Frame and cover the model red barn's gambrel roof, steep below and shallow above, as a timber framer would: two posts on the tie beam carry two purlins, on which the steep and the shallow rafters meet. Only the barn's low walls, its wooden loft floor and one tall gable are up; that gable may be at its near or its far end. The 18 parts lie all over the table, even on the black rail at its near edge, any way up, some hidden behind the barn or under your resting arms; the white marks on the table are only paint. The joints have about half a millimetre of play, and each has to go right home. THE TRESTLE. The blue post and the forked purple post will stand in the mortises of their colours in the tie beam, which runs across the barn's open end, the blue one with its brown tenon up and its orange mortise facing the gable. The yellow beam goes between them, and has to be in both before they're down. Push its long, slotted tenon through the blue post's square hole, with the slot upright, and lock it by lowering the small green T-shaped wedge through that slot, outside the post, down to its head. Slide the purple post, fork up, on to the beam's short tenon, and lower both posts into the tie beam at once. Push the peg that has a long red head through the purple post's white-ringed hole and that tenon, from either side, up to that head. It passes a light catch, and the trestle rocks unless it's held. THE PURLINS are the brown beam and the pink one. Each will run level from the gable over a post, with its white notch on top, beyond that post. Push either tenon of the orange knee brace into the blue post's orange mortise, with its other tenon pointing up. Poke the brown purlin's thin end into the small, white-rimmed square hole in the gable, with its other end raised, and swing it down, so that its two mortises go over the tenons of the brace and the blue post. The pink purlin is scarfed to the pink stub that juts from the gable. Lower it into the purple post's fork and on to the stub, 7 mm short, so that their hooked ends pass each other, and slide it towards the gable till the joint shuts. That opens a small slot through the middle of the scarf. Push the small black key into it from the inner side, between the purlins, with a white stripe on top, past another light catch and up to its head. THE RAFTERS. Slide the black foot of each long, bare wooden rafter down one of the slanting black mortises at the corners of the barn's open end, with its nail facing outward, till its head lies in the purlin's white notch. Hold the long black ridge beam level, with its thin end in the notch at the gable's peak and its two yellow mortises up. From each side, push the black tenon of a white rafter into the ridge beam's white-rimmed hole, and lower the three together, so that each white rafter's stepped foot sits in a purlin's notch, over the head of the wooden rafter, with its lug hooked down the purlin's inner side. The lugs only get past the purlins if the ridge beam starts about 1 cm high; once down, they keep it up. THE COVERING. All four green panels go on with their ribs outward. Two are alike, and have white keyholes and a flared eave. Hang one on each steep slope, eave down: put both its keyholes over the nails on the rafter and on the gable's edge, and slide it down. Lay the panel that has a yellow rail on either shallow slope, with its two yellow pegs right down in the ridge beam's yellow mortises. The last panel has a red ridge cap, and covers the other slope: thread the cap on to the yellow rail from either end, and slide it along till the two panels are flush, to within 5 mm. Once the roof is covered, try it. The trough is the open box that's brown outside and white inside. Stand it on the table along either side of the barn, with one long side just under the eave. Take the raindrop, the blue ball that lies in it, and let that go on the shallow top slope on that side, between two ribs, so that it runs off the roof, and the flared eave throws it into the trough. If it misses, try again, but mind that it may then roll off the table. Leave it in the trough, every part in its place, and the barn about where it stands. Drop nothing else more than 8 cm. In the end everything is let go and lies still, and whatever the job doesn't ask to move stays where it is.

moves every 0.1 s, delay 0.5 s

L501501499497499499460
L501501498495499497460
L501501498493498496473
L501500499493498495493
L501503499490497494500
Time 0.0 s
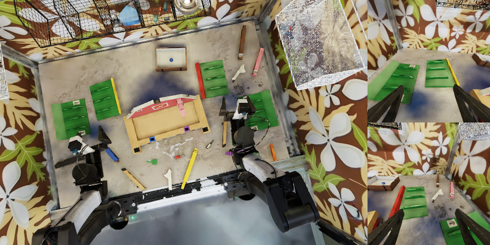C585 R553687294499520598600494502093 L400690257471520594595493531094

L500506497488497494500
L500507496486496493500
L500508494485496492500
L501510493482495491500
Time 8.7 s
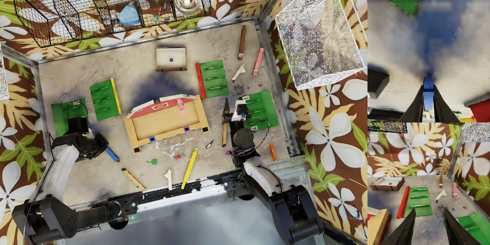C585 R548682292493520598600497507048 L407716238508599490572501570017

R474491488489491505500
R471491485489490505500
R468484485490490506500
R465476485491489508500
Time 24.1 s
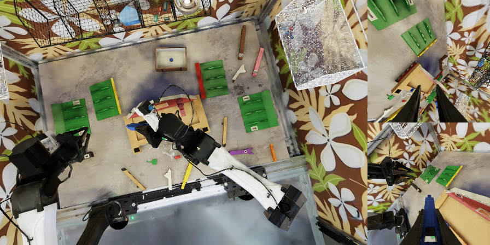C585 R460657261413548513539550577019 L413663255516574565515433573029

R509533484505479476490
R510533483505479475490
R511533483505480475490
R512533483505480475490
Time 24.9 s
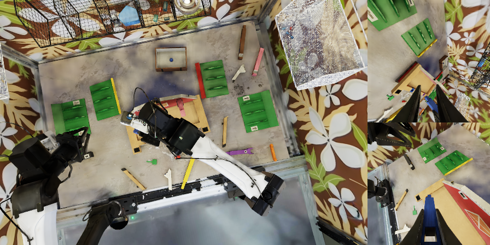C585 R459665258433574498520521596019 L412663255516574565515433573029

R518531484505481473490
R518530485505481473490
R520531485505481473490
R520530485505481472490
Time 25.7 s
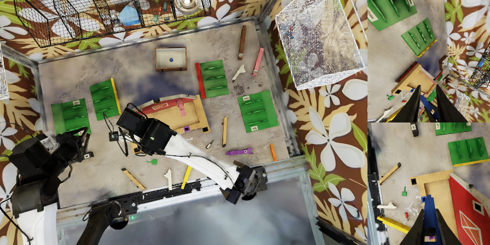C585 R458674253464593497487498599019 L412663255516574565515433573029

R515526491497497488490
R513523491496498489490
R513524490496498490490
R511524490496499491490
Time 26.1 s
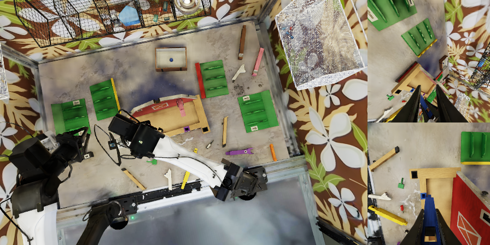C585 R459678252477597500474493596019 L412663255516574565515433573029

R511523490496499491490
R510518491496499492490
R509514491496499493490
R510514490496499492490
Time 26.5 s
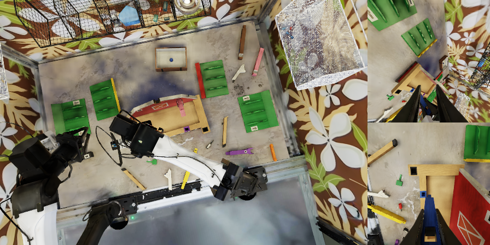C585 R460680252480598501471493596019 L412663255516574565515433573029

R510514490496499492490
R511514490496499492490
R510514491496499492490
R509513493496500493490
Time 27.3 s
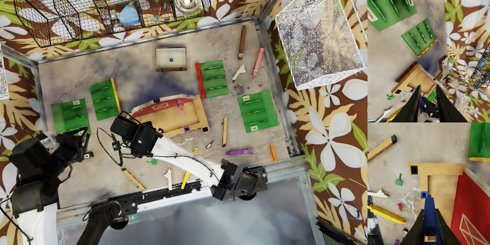C585 R461683251482598500470494595019 L412663255516574565515433573029

R498498501
R498498501
R498499501
R498498501
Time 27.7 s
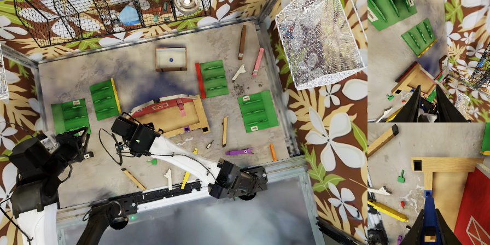C585 R463686250488599498470499595019 L412663255516574565515433573029

R498498501
R498498501
R498498501
R498498501
R498498501
R498498501
R498498501
R498499501
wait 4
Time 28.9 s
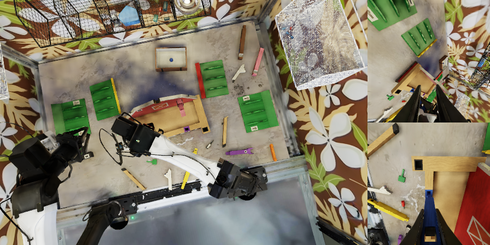C585 R463686249489599497470499595020 L412663255516574565515433573029

R499503499
R499506498499501501490
R499507497
R500508497
R502505497
R502503497
R503503497
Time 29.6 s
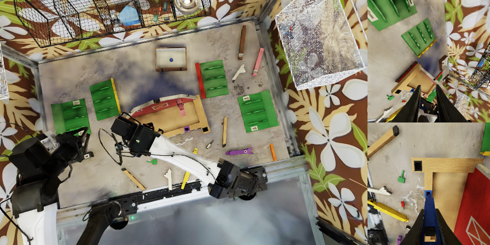C585 R463686250488599497470499595020 L412663255516574565515433573029

R504503497
R504503496
R504502497
R503500498
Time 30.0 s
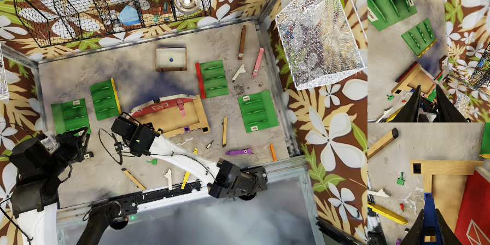C585 R462687250486599497470498595020 L412663255516574565515433573029

R502500497
R502500498
R502500498
R502500498
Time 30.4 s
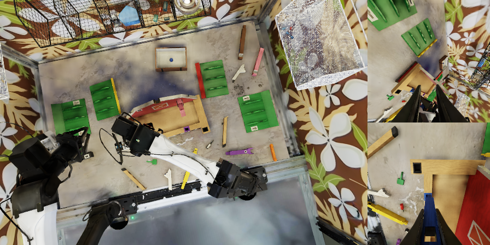C585 R462688249487599497470499595020 L412663255516574565515433573029

R502500498
R502500498
R502500498
R502500498
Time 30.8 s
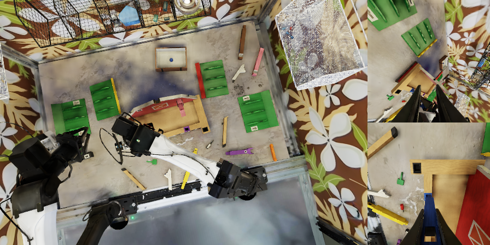C585 R462688249486599497471499596020 L412663255516574565515433573029

R502500498
R501500498
hold
R501500498
R502501498499499499490
R501502498
R501504498
R501504498
R501504498
R501504498
R501504498
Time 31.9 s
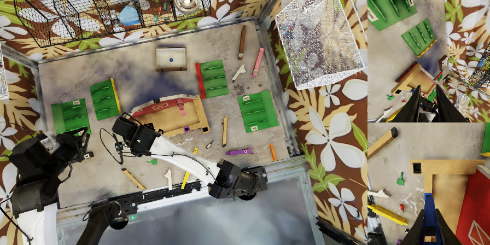C585 R462688249486599497471499596020 L412663255516574565515433573029

R501504498
R501504498
R501504498
R501504498
R502497498
R502490499
R502490498
R499490501
R494493505
R493494508502500503490
R491497509503501504490
R491499509503501504490
R491500509503501504490
R492500508503500503490
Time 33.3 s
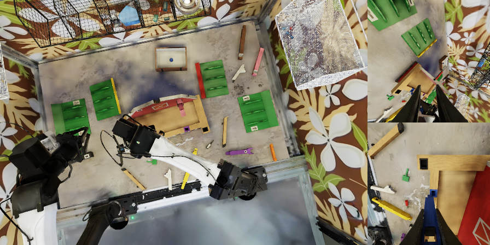C585 R465687247491599494470503595020 L412663255516574565515433573029

R493500508502500503490
R494500507502500503490
R494500507502501503490
R494500507502501503490
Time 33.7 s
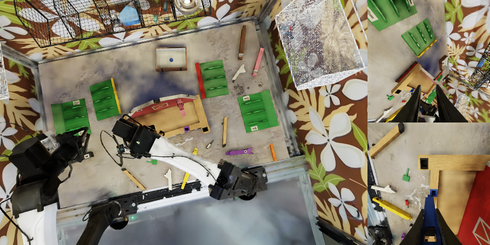C585 R465687247491599494470503595020 L412663255516574565515433573029

R495500507
R497501506
R499501504
R500501503
hold
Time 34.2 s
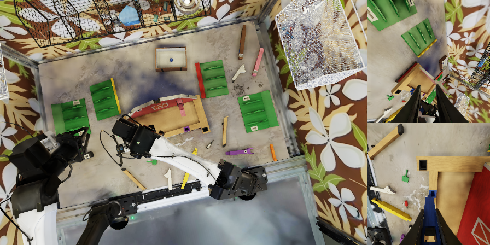C585 R464687247489599495470502595020 L412663255516574565515433573029

R501501501
R501501501
R501501501
R501501501
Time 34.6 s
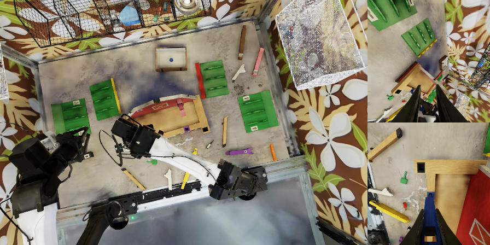C585 R463687248487599496470500595020 L412663255516574565515433573029

hold
hold
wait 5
R501500502
R501501504501501499490
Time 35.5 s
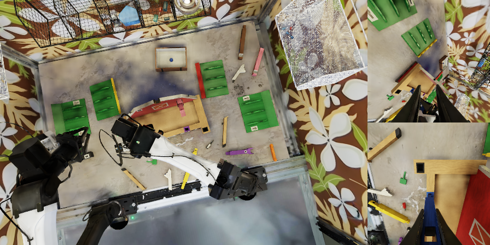C585 R463687248487599496470500595020 L412663255516574565515433573029

R501503503
R500505502
R499505501
R499506500
R499506500
R500505500
R500500500
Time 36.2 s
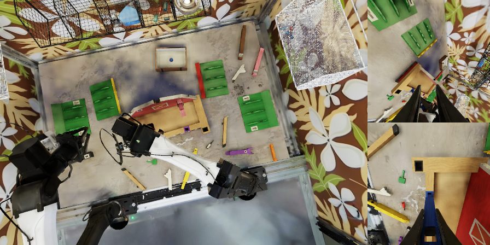C585 R463688249489599497470500596020 L412663255516574565515433573029

hold
hold
hold
R498495498
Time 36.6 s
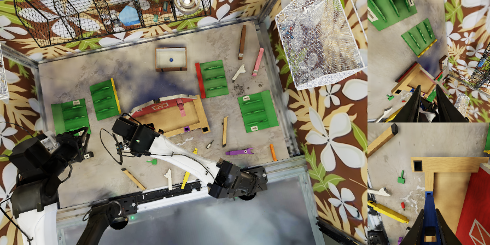C585 R463688249488599497471500596020 L412663255516574565515433573029

R497489495499499501490
R497489495
R498492496
R499496496
R499497496
R498499496
R497502497
R497502497
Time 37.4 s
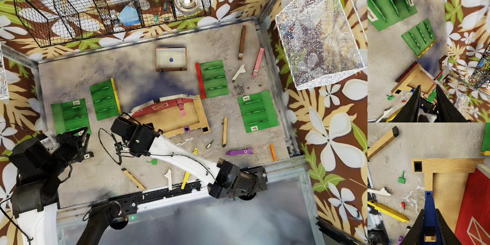C585 R463686249488599497471499596020 L412663255516574565515433573029

R497502497
R498502497
R498502497
R498502497
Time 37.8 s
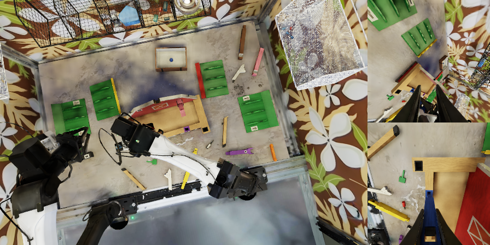C585 R463686249489599497471500596020 L412663255516574565515433573029

R498501497
R499500497
R499500497
R500500498
R499498498
R499498499
R499498499
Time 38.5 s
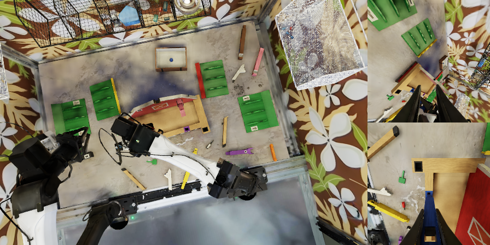C585 R463687249488599497471500596020 L412663255516574565515433573029

R500498499
R500498500
R500498500
R500498500
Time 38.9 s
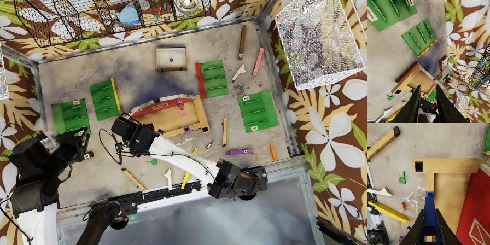C585 R463687249488599496470500595020 L412663255516574565515433573029

R500498500
R500498500
R500498500
R500498500
R500498500
R500498500
R500498500
R500498500
R500498501
R500500501
R500503501
R500505501
R500506501
R500504501
R501502501
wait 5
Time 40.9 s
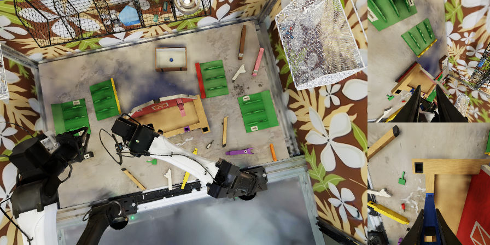C585 R462689249488599496470500595020 L412663255516574565515433573029

R501503501
R501505502
R501508502
R501509501
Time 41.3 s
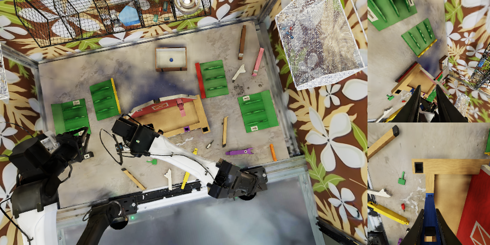C585 R462689249488599496470500595020 L412663255516574565515433573029

R500508501
R500507501
R501504501
R501502501
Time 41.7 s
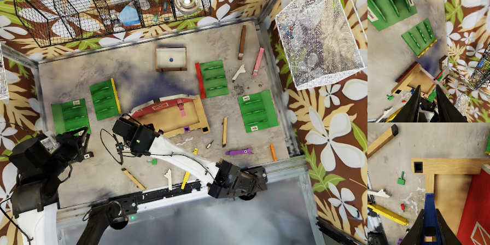C585 R463690249488599496470500595020 L412663255516574565515433573029

hold
hold
hold
R500501500500500500514
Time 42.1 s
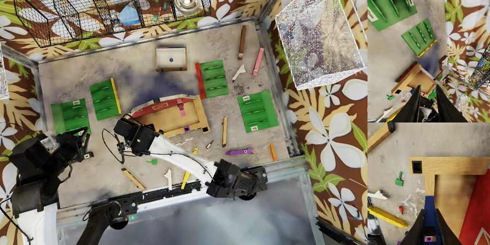C585 R463693249488599496470500595020 L412663255516574565515433573029

R500501500500499500513
R500501500500499500511
hold
hold
hold
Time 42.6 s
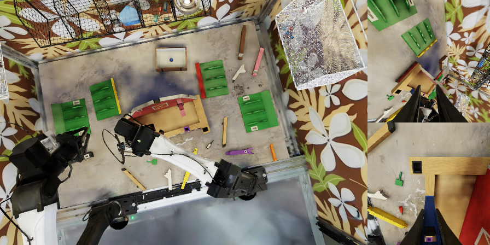C585 R463693249488599496470500595020 L412663255516574565515433573029

hold
hold
hold
hold
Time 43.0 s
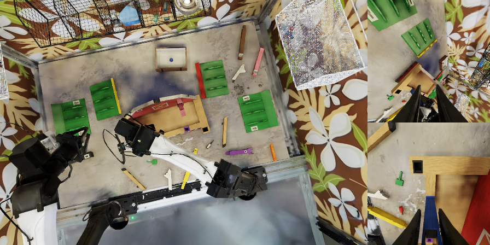C585 R463693248488599496470500595031 L412663255516574565515433573029

R501488501
R502477501
R507468500
R512464497
R525468491500499497500
R533466488500498497500
R538465486501496498500
R542468484500496497500
R546473478499494495500
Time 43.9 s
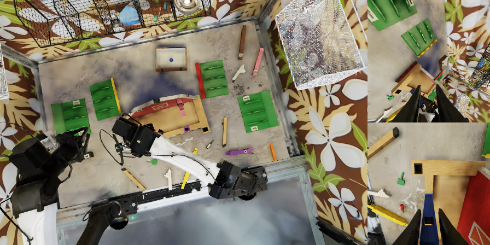C585 R462687249486599497469499595031 L412663255516574565515433573029

R546476475499492495500
R541481477499491496500
R540484477500489496500
R540486476500488495500
